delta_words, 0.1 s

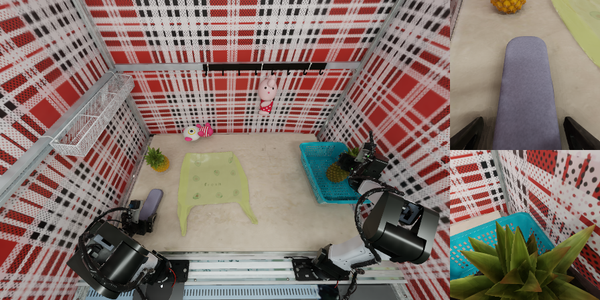R 599 631 476, 36 39 85, 91 6 -41, 81. L -376 774 264, 13 59 79, 99 1 -17, 92. Camera 795, -1 77 64, 100 1 0

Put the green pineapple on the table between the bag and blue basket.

R right 0 open 1 L right 4 down 12 near 6 tipnear 2 ccw 1 open 1
